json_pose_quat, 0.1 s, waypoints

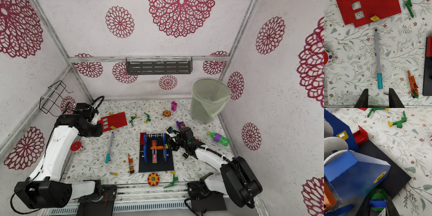R 277 -117 98, 49 59 -64, 76 -65 -2, 21. L 269 301 233, 32 -1 -95, 0 -100 1, 26. Camera -116 -46 884, 65 -3 -76, -4 -100 0
{"right": {"position": [0.277, -0.117, 0.098], "rotation": [0.185, -0.825, -0.373, -0.383], "gripper": 0.021}, "left": {"position": [0.269, 0.301, 0.233], "rotation": [0.005, 0.987, -0.001, 0.160], "gripper": 0.026}}

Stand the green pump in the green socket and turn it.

{"right": {"position": [0.273, -0.117, 0.088], "rotation": [0.156, -0.845, -0.345, -0.377], "gripper": 0.000}, "left": {"rotation": [0.004, 0.987, 0.001, 0.162]}}
